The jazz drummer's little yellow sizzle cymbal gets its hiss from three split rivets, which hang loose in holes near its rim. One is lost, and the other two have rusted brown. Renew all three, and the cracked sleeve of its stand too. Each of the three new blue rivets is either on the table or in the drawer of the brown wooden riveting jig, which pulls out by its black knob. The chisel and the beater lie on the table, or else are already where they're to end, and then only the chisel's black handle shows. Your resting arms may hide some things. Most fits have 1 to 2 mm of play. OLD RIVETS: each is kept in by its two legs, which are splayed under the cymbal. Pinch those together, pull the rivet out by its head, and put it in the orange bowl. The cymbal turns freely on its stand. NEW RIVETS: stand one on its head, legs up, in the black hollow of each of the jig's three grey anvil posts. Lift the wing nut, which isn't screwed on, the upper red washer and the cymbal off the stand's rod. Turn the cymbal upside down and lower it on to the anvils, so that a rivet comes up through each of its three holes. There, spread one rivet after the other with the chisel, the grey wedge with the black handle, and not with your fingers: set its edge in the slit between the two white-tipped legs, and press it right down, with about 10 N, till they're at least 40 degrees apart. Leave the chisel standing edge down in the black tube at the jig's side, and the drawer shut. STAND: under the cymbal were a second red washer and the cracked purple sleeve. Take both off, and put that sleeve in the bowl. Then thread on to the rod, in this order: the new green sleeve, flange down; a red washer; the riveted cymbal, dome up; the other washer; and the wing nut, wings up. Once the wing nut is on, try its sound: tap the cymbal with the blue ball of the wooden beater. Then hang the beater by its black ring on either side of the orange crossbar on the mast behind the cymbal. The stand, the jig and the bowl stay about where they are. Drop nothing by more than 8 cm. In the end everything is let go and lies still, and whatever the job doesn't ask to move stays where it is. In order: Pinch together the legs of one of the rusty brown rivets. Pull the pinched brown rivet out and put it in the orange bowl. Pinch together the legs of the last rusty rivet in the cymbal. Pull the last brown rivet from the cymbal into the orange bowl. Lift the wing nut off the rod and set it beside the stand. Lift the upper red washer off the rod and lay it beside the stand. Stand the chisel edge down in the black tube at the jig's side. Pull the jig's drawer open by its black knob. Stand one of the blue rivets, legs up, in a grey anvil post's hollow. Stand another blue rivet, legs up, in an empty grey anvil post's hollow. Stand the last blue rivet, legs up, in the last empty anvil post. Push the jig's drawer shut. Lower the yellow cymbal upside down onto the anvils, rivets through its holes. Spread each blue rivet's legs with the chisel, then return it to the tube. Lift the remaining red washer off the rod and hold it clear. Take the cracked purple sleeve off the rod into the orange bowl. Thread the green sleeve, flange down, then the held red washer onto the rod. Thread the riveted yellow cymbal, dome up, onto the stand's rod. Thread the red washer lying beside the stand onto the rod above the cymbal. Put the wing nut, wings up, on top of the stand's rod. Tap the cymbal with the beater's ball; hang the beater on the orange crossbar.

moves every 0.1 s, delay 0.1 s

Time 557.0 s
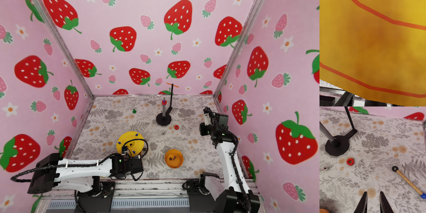C550 R562676360487569571598501518023 L452710307493594534599501517051

R469482530502499500500 L501483501
R479485523 L501486500
R479486523503501500507 L501486500
R476486524503500500507 L500486500
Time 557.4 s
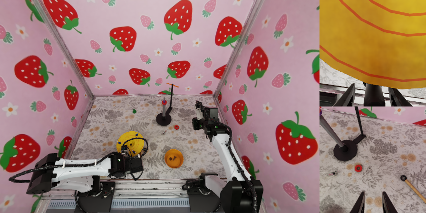C550 R553673366483569570597501522029 L452707307493594534599501517051

R467484529502498500500 L501485500
R476485524 L501487500
R477485523503499500508 L500487500
R475485524502499500508 L500486501
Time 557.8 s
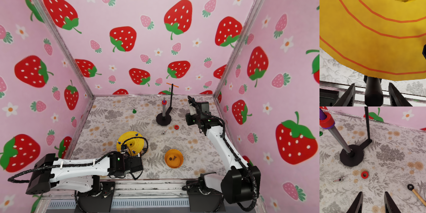C550 R544671373481570569596500527037 L452705307493594534599501517051

R466485528502497500500 L500484501
R474488522 L501486501
R475490520501499501507 L499485501
R473489522500499501507 L498484501
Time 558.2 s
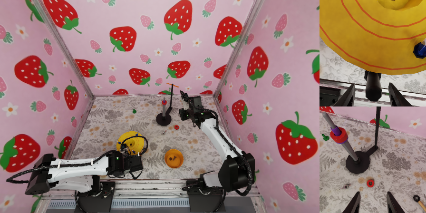C550 R535668379478570568595500531043 L452702307493594534599501517051

R465487527500497500500 L498481502
R473492519 L498484502
R474495516498498499505 L495484505501501499500
R473494517498498499505 L492483507502501500500
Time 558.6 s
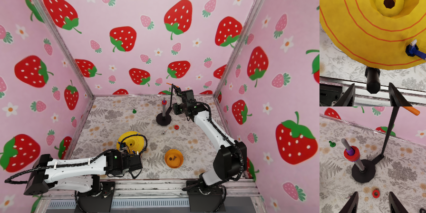C550 R525665387474569568594500535050 L452698307494594534599500517051

R466491523498497499500 L491479508503502500500
R474496516 L494482507503502500500
R475498515497498499500 L490482511504502500500
R473498516497497499500 L485481515506502501500
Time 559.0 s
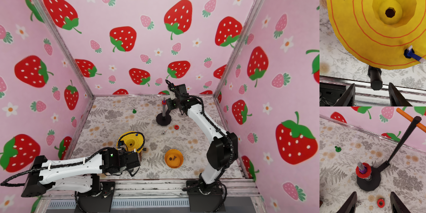C550 R515662394471569566592500539052 L450695308495594535599500516051

R472496517498497499500 L485481516506503501500
R481500510 L480478521508504501500
R492505500497500499500 L475477526510506501500
R498504498 L474478527510506501500
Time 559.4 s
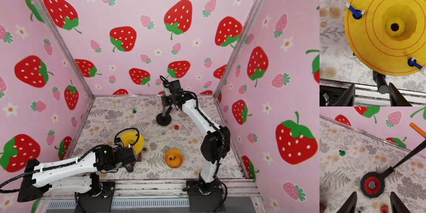C550 R509660399469569565591500542052 L445691312495592538599498516051

R498502499 L471480528511507502500
R498502500 L469484529511508504500
R498501500 L467486532511509505500
R498501501 L478490524509509504500
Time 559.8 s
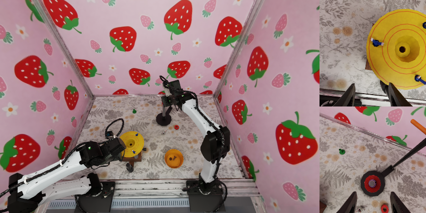C550 R509661398470570564591501542052 L433685321496588547599497515051

R498502501 L481490525510511504500
R499502501 L481490528510512503500
L475490534511510502500
L485490527510511501500
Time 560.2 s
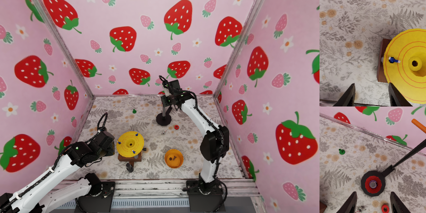C550 R508661398470571564591501541052 L424682327494585552599499513051

L489489528511513500500
L487488532512514500500
L478486537514512500500
L488486531513513500500
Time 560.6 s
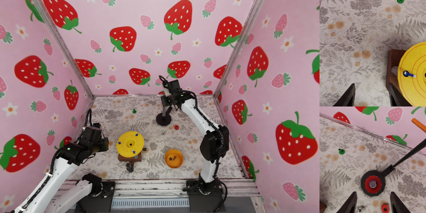C550 R508661398470571564591501541052 L414681335495582557599499510051

L491484533515515500500
L489484535515515500500
L482484537515512500500
L486485534515512501500
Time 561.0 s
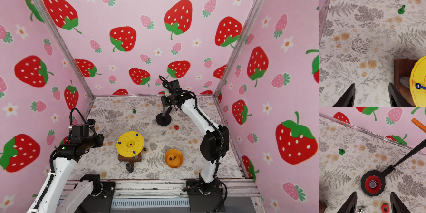C550 R508661398470571564591501541052 L406680342498578563600499505051

L492484531515513501500
L494483528514512502500
L494483525513510502500
L494485523512508502500
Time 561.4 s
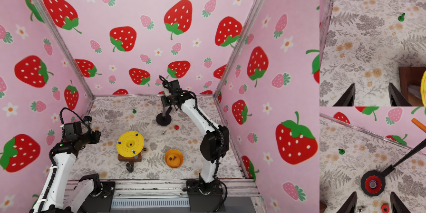C550 R508661398470571564591501541052 L403679347502575566600498499051

L495483521512507502500
L495482519512506501500
L495482518512505501500
L494482518512505502500
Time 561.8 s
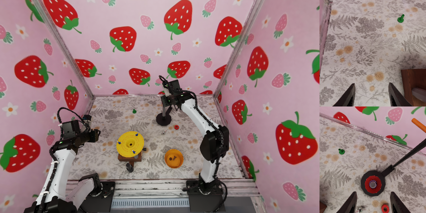C550 R508661398470571564591501541052 L400680349504574567600498496051

L494482518511505502500
L496483516511504502500
L498482514510503502500
L499481513510503502500
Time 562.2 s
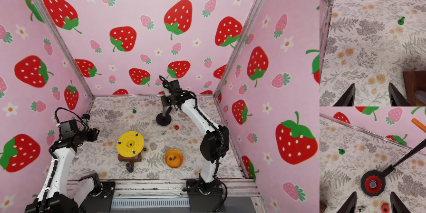C550 R508661398470571564591501541052 L399680351506572569600498494051

L499482512509503502500
L499482512509503502500
L499482512509503502500
L499484511509502502500
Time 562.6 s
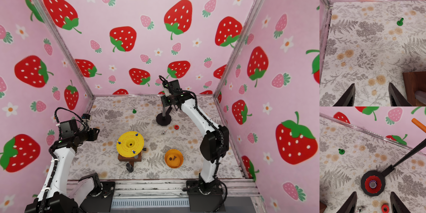C550 R508661398470571564591501541052 L399679352506571570600498493051

L499486508507501502500
L499490505505501501500
L499493502
L500496500
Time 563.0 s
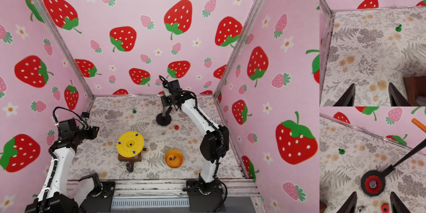C550 R508661398470571564591501541052 L399676354507567574600500491051

hold
hold
L500502499
L500502499
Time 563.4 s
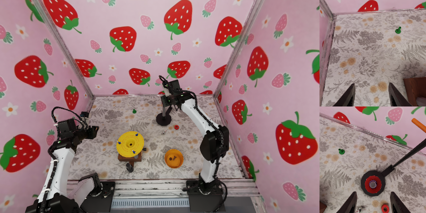C550 R508661398470571564591501541052 L399675355506566575600500491051

L500502499
L500502499
L500502499
L500502499
L500502499
L500502499
R497507505 L500502499
R496512509502500501500 L500502499
R495514511 L500502499
R496519509 L500502499
R498522507 L500502500
R499523505
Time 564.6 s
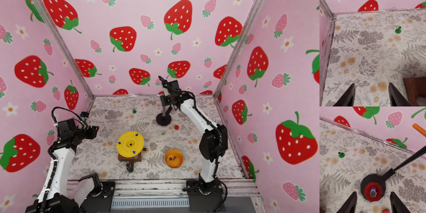C550 R507663401469568566591501541052 L399675354506566575600500491051

R499520503
R500519502
R500519501497500499500
R501521501497500498500
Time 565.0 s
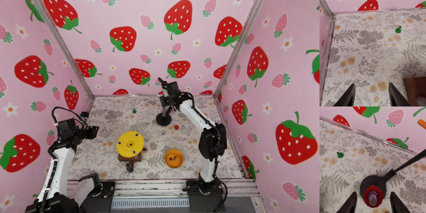C550 R506665402469568566591501541052 L399675354507566575600500491051

R501522500496500498500
R502519500497500498500
R502516499497500499500
R502515498
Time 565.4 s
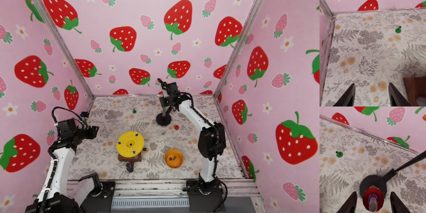C550 R506668403470569566591501541052 L399676354507566575600500491051

R502514498
R503514498497500498495
R503513498497500498495
R502512499498500498494
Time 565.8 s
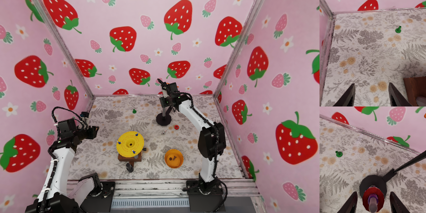C550 R506669403470569565591501541048 L399676354507566575600500491051

R502510499498500499494
R502505500499500499494
R501500501500500500494
R501498501501500500494
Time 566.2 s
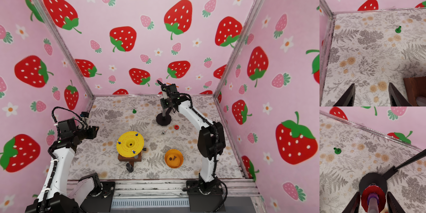C550 R506672402471571564591501541040 L399676354507566575600500491051

R501498501501500500494
R501498501501500500494
R501498500501500500494
R500498500500500500494
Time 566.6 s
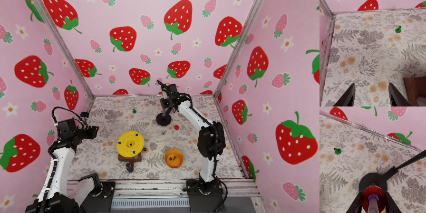C550 R506672403470571564591500542034 L399676354507566575600500491051

R500499499500500500495
R500498500500500500495
R500498500500500500507
R500498499
hold
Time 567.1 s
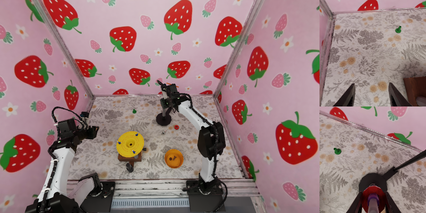C550 R506672403470571564591500542034 L399676354507566575600500491051

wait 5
R500490500500500500505 L514498505501502500500
R500481499 L528497511502504499500
R500477500 L532496513502504499500
R500477500 L532494516503502498500
